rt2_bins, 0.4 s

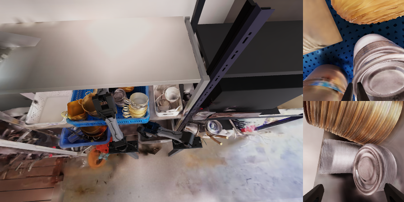R 317 46 -362, 92 -19 -33, -38 -28 -88, 92. L 388 305 142, 0 0 -100, -33 -94 0, 7. Camera -148 40 1003, 46 -3 -89, -6 -100 0

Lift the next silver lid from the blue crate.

0 120 130 128 128 126 131 0 122 130 139 144 121 126 255
